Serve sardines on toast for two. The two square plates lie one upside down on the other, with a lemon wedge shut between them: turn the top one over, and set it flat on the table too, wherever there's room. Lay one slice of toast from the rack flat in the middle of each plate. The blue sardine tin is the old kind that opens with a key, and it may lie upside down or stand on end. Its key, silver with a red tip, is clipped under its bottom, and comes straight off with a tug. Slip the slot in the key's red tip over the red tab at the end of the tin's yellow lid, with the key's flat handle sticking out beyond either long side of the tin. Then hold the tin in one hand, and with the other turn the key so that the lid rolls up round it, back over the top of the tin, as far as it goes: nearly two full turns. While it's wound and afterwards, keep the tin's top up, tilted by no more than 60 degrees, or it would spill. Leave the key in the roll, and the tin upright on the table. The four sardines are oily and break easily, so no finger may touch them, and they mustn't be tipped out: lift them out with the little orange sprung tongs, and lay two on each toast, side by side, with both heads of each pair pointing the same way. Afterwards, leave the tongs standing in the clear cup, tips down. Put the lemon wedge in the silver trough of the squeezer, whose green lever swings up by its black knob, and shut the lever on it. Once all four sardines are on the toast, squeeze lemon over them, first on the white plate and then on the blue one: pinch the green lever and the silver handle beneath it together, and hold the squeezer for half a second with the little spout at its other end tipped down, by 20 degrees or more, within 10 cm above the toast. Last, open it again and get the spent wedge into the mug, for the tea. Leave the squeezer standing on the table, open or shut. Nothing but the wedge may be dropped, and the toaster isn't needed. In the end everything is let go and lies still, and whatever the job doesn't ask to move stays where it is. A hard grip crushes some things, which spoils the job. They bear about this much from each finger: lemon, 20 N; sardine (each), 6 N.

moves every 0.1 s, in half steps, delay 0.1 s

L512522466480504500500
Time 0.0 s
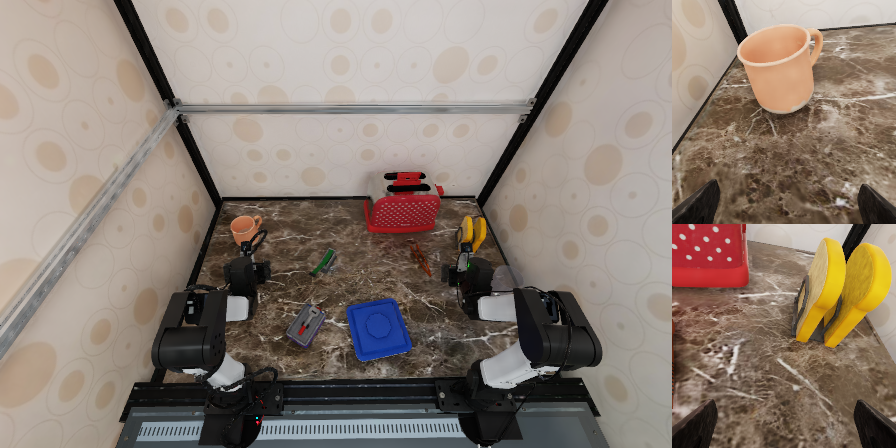C550 R606704379522548585597479487094 L427703378475546585597517519094

L527542432457508500500
L551534379437516501500
L566522339424524502500
L576506321422528504500
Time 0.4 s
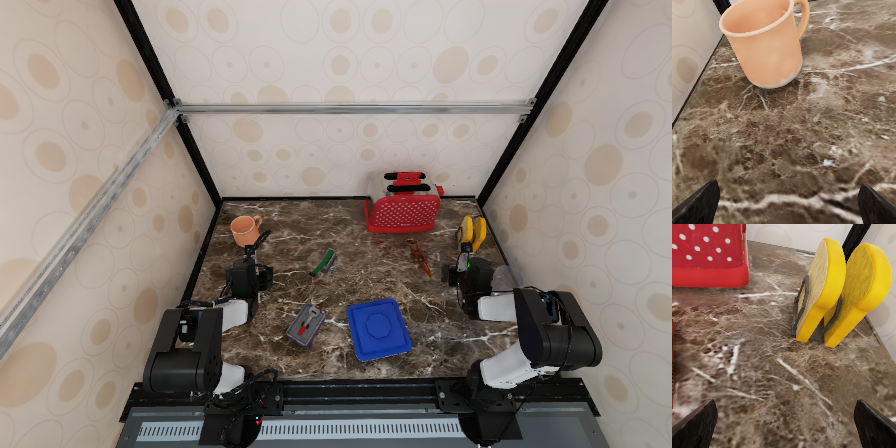C550 R606704379522548585597479487094 L434702367481560577598520509094

L577506315417530507500
L584504330415530509500
L586498341415528509500
L598506365411530506500
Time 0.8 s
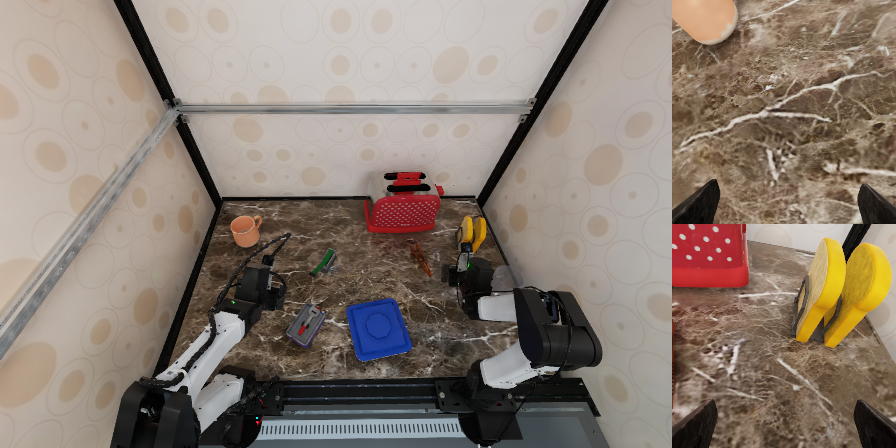C550 R606704379522548585597479487094 L451698346495582557596520481094

L607512383412530504500
L621522418414528503500
L632526443419528499500
L605530462437522501500
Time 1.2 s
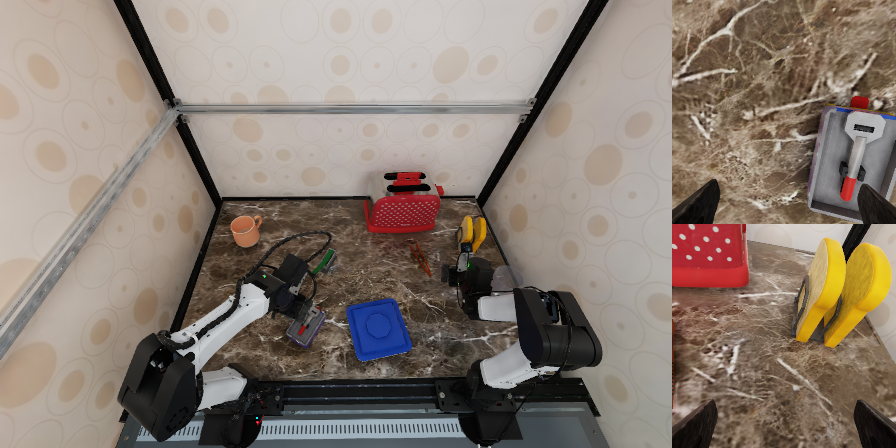C550 R606704379522548585597479487094 L471700337499598521589510456094

L573540469451516503500
L529538465469508504500
L508532469479504504500
L500514478489502502500
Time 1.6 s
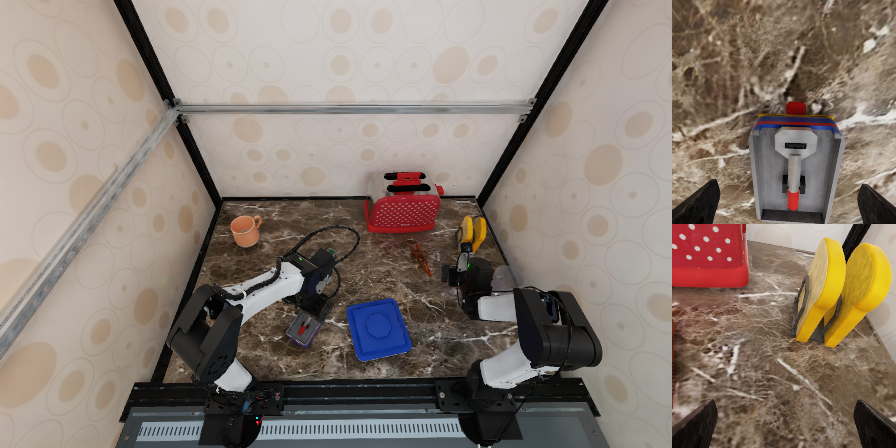C550 R606704379522548585597479487094 L481706335500600504586502448094

L497508481491500502500
L495508481491500502500
L495506481491500502500
L495506481491500502500
L493506480491500502500
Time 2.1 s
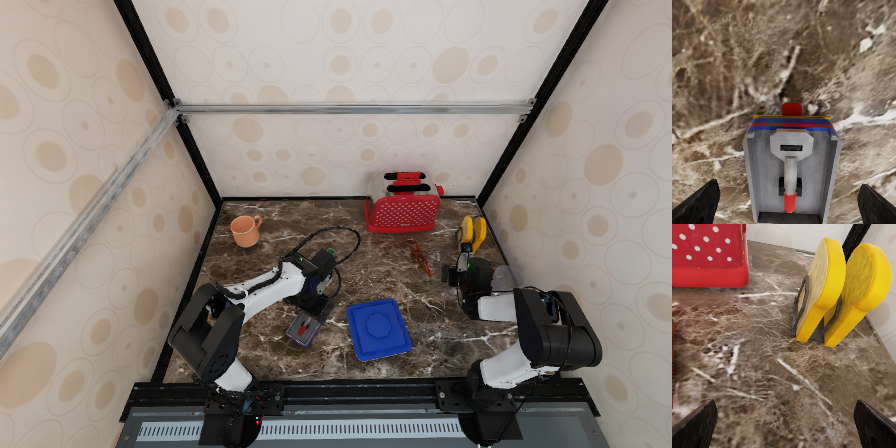C550 R606704379522548585597479487094 L481706335500600504586502448094

L493506482491500502500
L493504484493500503500
L496502491
L497502493
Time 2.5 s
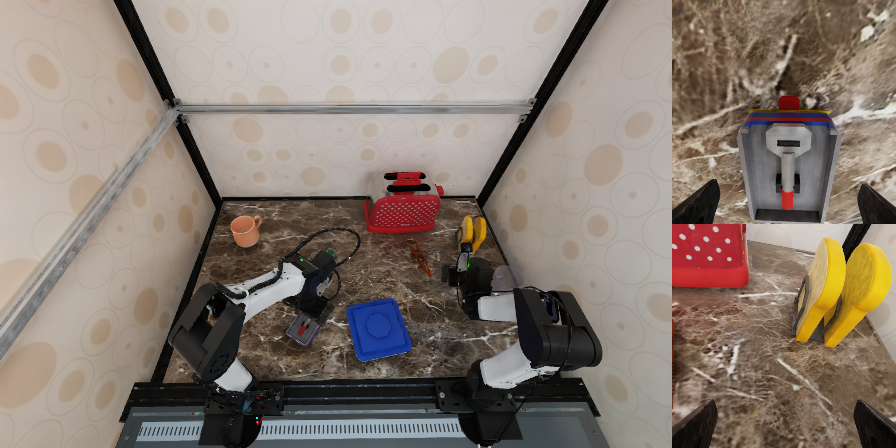C550 R606704379522548585597479487094 L481707333500600501585501448094

hold
hold
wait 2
L500516502
L500530502
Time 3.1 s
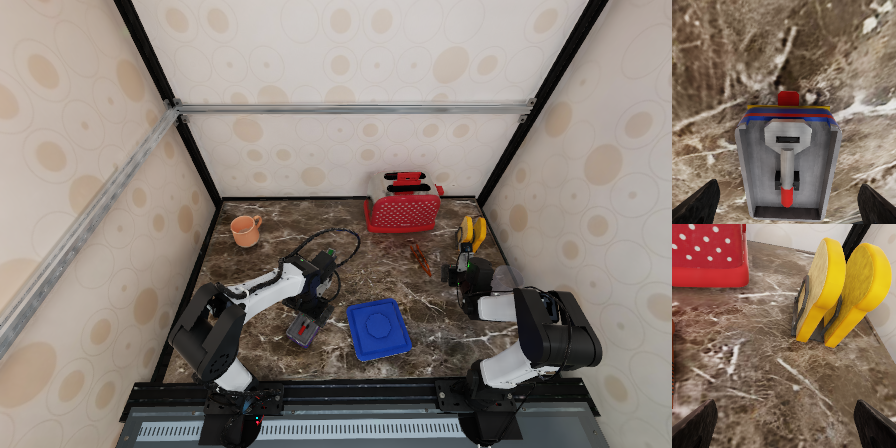C550 R606704379522548585597479487094 L480707333499600500586501448094

L502536502
L504532509
L507524516505500497500
L509520516507498495500
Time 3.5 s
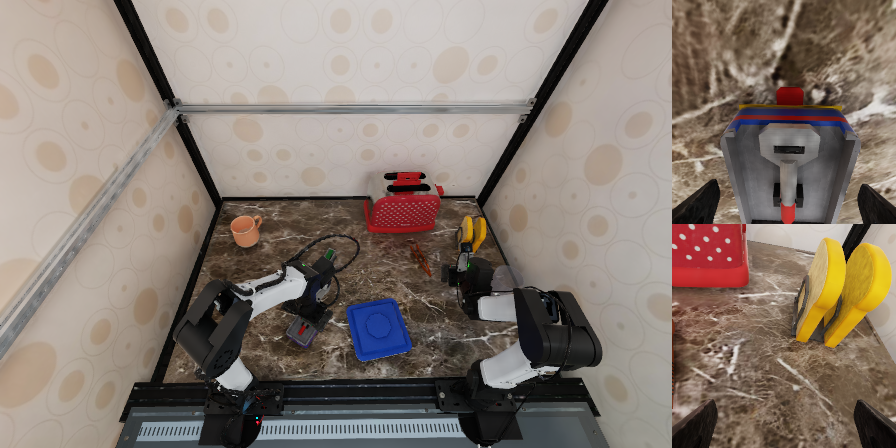C550 R606704379522548585597479487094 L479713331497600498585501448094

L507518516505498495500
L506518513505498497500
L505516515
L506514513
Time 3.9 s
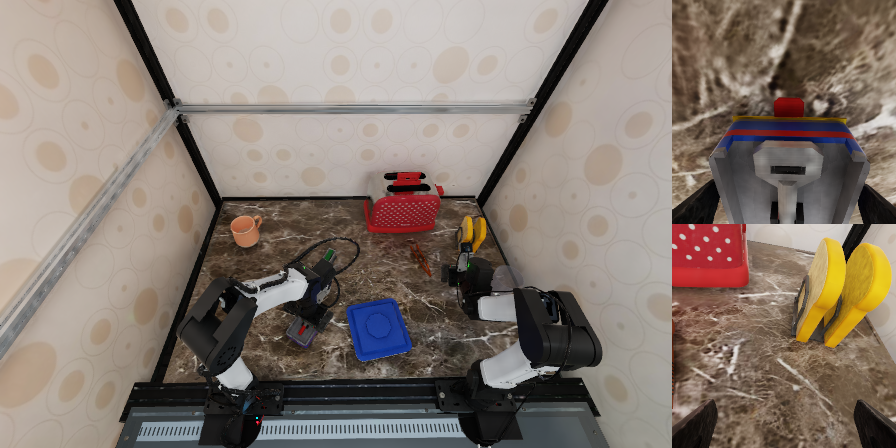C550 R606704379522548585597479487094 L480716332498600498586501448094

L504512513
L504506513505498497474
L502504513505498497474
L502502511505498497486
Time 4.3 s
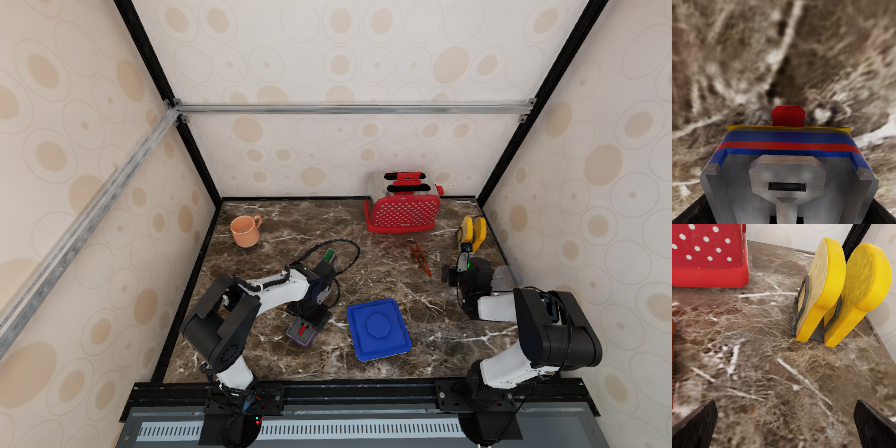C550 R606704379522548585597479487094 L480717332498600498586501448076

L502500511505500497493
L502500511505500497493
L502500511505500497492
L502500509
L503500507
L503500507
L503500507
L503500507
L503502507
L503502507
L503502507
L503502507
L503502507
L503502507
L503500507
L503500507
R472510485487490514500 L498480500500500502490
R443520469475480528500 L493460493495500503490
R400490455470468551500 L512416502497494481490
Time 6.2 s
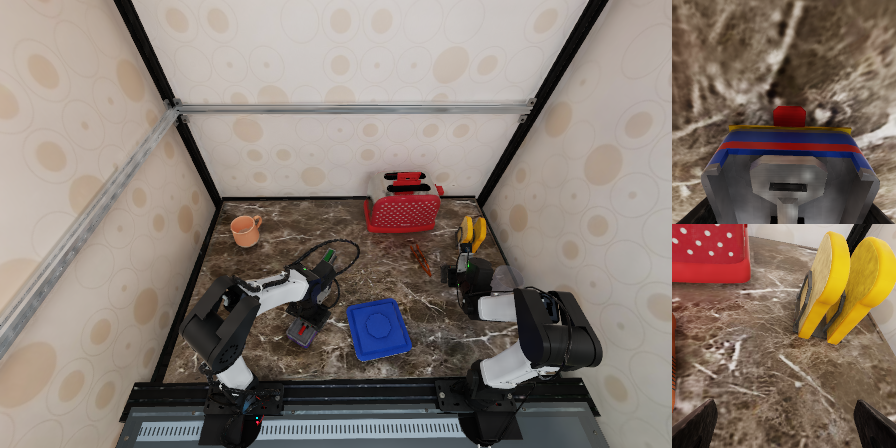C550 R604706377518553583598482491094 L480717332498600498586501448076

R367454451471460572500 L532372514501488460490
R346420455475456583500 L552350536509480430490
R341410457475454589500 L565352546514476411490
R340412452473452591500 L561370544513476405490
